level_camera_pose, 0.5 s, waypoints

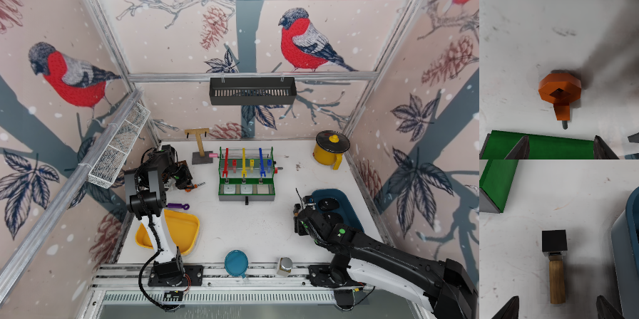R 259 781 348, -6 72 69, 100 0 9, 65. L -250 799 544, 40 91 14, -33 0 94, 55. Camera 848, -1 75 66, 100 1 0
R565695337494572569600500509065 L437700386540591514467500594055

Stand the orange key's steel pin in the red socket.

R565695337494572569600500509066 L437708387537591518459499591042
